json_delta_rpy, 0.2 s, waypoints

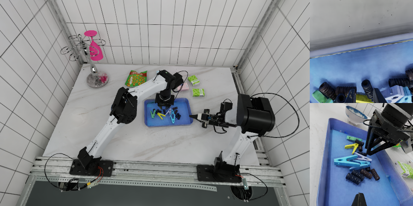R 285 -193 52, 26 95 -18, 88 -15 46, 0. L 349 -40 34, -2 2 -100, -10 -99 -1, 23. Camera -176 -15 833, 57 3 -82, 5 -100 -1

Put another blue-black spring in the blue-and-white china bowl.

{"right": {"position": {"x": -0.1, "y": -1.8, "z": -10.6}, "rotation": {"roll": -2.5, "pitch": 1.5, "yaw": -1.0}}, "left": {"position": {"x": 1.7, "y": -1.9, "z": -4.0}, "rotation": {"roll": -0.9, "pitch": -1.0, "yaw": 0.0}}}
